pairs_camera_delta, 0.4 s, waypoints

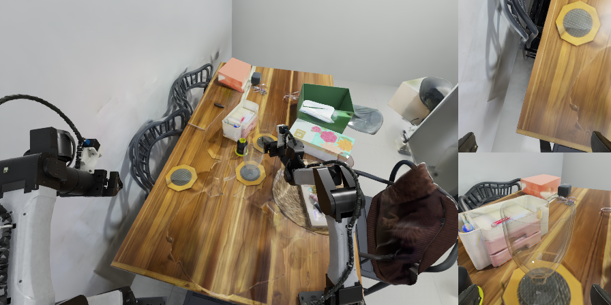R 199 -68 978, -28 -65 71, 96 -20 19, 92. L -354 95 604, -1 24 97, 100 -2 2, 93. Camera 825, 0 -64 -76

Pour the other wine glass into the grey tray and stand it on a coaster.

R: position x=+8 y=-4 z=-12 rotation rx=+0.3 ry=+1.4 rz=+0.7 grip=+1 | L: position x=+0 y=+0 z=+0 grip=+1
